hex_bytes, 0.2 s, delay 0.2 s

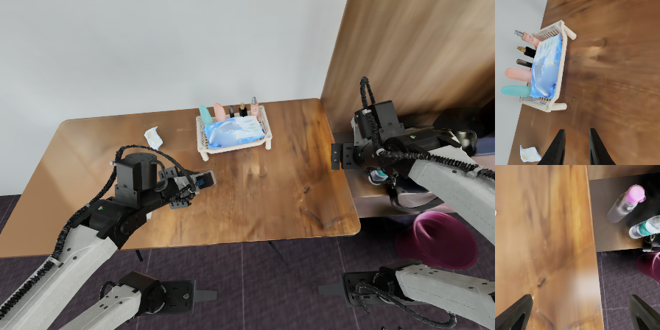R 251 534 328, 2 87 49, 100 1 -5, 94. L -182 518 272, 43 65 63, 25 58 -77, 23. Camera 700, -7 86 51, 100 8 0

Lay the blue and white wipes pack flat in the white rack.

done
